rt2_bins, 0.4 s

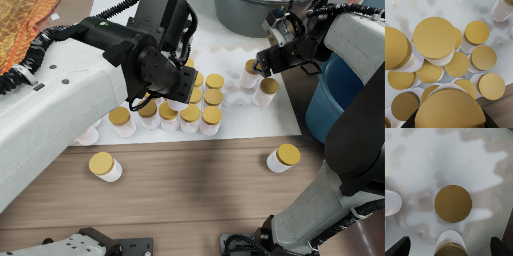R 472 -249 136, 52 23 -82, 41 -91 0, 82. L 345 13 197, 51 -21 -83, -37 -93 0, 54. Camera 50 -3 550, 46 -4 -89, -4 -100 2

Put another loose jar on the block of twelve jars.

0 128 128 128 128 127 128 30 128 128 127 129 129 128 141
